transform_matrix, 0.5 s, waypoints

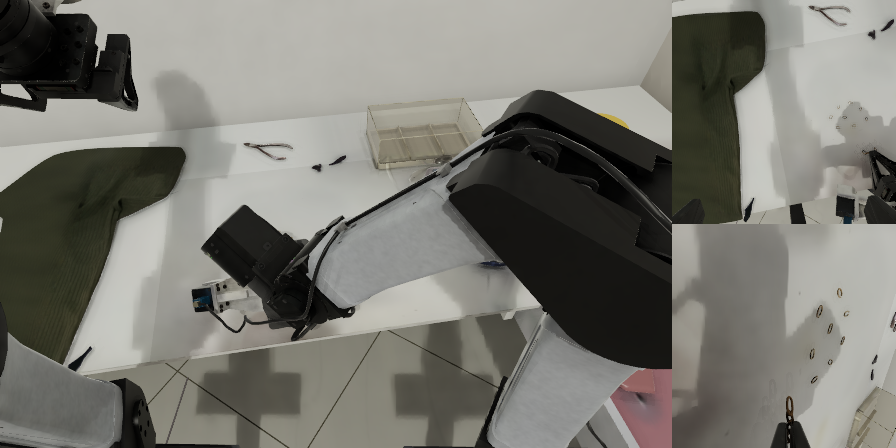R 255 54 40, 68 13 -72, 71 16 69, 4. L 279 243 305, 48 -1 -88, -1 -100 0, 94. Camera -130 -22 560, 68 1 -73, 1 -100 -1
right matrix: -0.207 0.706 0.677 0.255 0.978 0.159 0.133 0.054 -0.014 0.690 -0.724 0.040; gripper: 0.004
left matrix: 0.878 -0.012 0.478 0.279 -0.010 -1.000 -0.006 0.243 0.478 0.000 -0.878 0.305; gripper: 0.094

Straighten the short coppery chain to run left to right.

right matrix: -0.180 0.628 0.757 0.263 0.984 0.125 0.130 0.053 -0.013 0.768 -0.640 0.030; gripper: 0.003
left matrix: 0.878 -0.012 0.478 0.279 -0.010 -1.000 -0.006 0.243 0.478 0.001 -0.878 0.306; gripper: 0.095
